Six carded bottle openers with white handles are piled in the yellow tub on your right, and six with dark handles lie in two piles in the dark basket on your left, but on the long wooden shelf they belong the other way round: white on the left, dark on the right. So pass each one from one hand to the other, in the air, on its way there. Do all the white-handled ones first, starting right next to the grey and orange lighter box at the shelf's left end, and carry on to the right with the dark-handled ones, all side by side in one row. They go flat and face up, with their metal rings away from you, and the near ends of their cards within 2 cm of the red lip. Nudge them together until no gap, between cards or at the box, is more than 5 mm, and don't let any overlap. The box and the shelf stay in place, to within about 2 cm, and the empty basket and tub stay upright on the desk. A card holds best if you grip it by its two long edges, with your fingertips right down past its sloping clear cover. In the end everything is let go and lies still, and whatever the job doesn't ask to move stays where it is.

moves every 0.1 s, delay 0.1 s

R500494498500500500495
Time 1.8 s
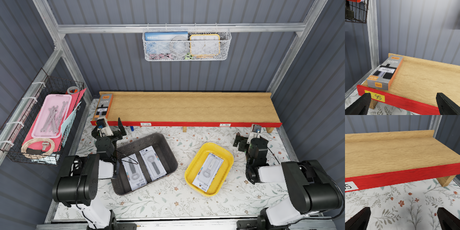C551 R594701378523532592597499476092 L425683388479500598597490521093

R500488496500500500495
R500475491
R500465488
R496467486498494497500
R493476486495489494500
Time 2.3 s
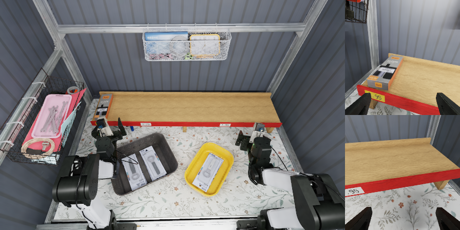C551 R594692375523529593597500476088 L425683388479500598597490521093

R487486485492483490500
R483491483491480487500
R479493483491477486500
R477494483492476486500
R477497484492475485500
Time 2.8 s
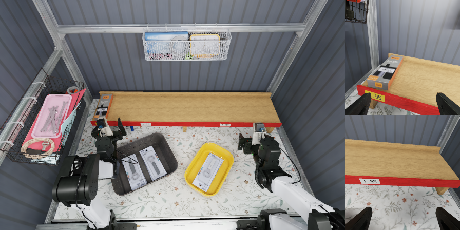C551 R589685368507533594599489496088 L425683388479500598597490521093

R476497484492475485500
R476497484493474485500
R476496484494474486500
R477497484494474486500
R477499484494474486500
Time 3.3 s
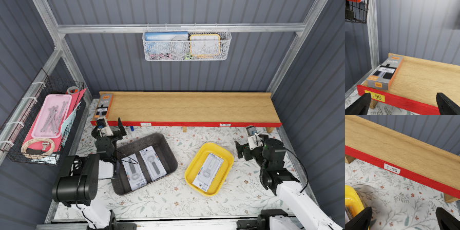C551 R580684363486541590593475527088 L425683388479500598597490521093

R478498484494474486500
R478499484495474486500
R479498483495474486500
R479499483495474487500
R478499482495474487500
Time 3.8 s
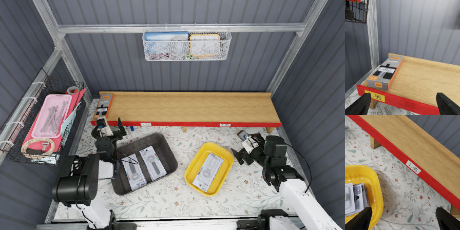C551 R573684358468552579576464554088 L425683388479500598597490521093

R478501482494473487500
R478503481494473487500
R477502481493473487500
R476503479493473487500
R477502479493473487500
